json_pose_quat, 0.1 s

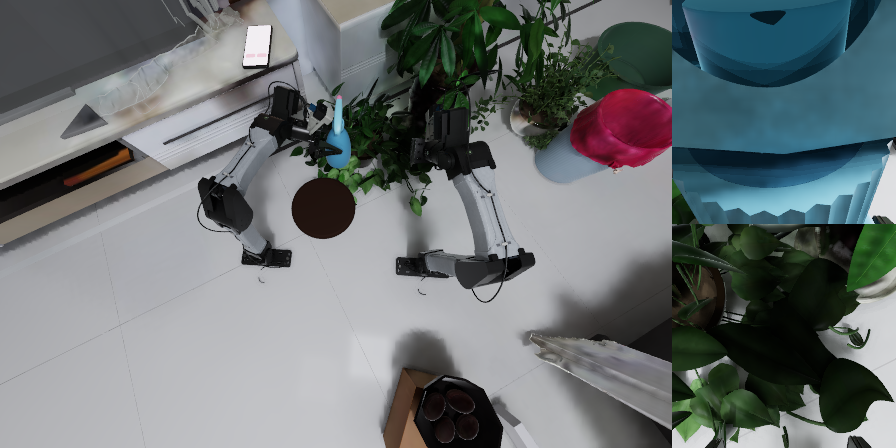R 348 -230 273, 63 7 -77, 11 -99 0, 57. L 342 26 303, -10 -97 -22, -99 10 2, 74. Camera -76 -12 882, 26 6 -97, 7 -100 -4
{"right": {"position": [0.348, -0.230, 0.273], "rotation": [0.017, -0.940, -0.050, -0.337], "gripper": 0.057}, "left": {"position": [0.342, 0.026, 0.303], "rotation": [0.467, 0.528, -0.576, 0.415], "gripper": 0.074}}

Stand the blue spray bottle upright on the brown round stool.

{"right": {"gripper": 0.058}, "left": {"position": [0.330, 0.030, 0.335], "rotation": [0.469, 0.529, -0.566, 0.425], "gripper": 0.068}}
